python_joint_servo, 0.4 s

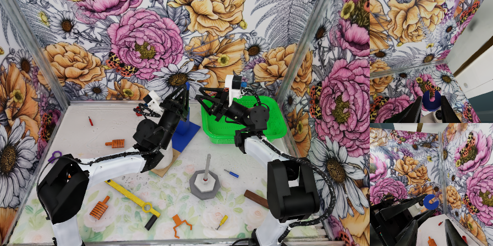R joints 7 96 61 72 -57 39, 392 -113 388, 32 89 33, 95 -31 -10, 36. L joints -47 107 74 62 -16 -84, 399 -60 400, 77 -43 47, -39 28 88, 25. Camera -145 -50 876, 65 -1 -76, -2 -100 0
right.servo_j([0.117, 1.672, 1.072, 1.259, -0.995, 0.688])
right.gripper.move(0.036)
left.servo_j([-0.825, 1.860, 1.295, 1.082, -0.284, -1.463])
left.gripper.move(0.025)

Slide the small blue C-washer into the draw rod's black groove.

right.servo_j([0.084, 1.540, 1.103, 1.046, -0.990, 0.717])
right.gripper.move(0.037)
left.servo_j([-0.853, 1.794, 1.175, 1.079, -0.325, -1.354])
left.gripper.move(0.000)
